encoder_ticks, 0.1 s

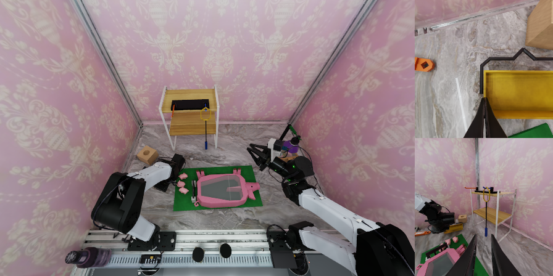R joints 14 66 26 49 -38 6, 308 -125 291, 61 78 12, 79 -62 -1, 25. L joints -18 93 47 -48 -35 -93, 250 325 46, 13 56 -82, 96 -27 -4, 3. Camera -51 64 797, 63 0 -77, 0 -100 0
2209,2795,2338,2610,1615,2121,25,1849,3108,2580,1507,1654,991,3

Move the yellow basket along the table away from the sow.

2209,2795,2338,2610,1615,2121,25,1850,3128,2564,1547,1660,988,0
